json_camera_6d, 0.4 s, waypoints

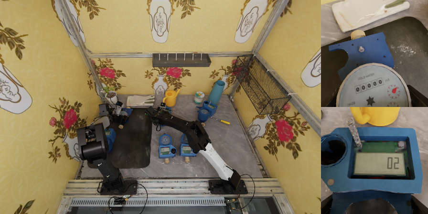R 20 79 1022, 21 -6 98, 97 17 -20, 86. L -280 70 978, 29 -5 95, 92 28 -27, 78. Camera 883, -1 -65 -76
{"right": {"position": [0.020, 0.079, 1.022], "rotation": [0.153, -0.984, -0.090, 0.966, 0.168, -0.198], "gripper": 0.086}, "left": {"position": [-0.280, 0.070, 0.978], "rotation": [0.256, -0.958, -0.132, 0.921, 0.283, -0.267], "gripper": 0.078}}

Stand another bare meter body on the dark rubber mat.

{"right": {"position": [0.019, 0.083, 1.027], "rotation": [0.164, -0.983, -0.089, 0.966, 0.178, -0.185], "gripper": 0.071}, "left": {"position": [-0.281, 0.086, 0.999], "rotation": [0.257, -0.956, -0.138, 0.924, 0.285, -0.254], "gripper": 0.058}}
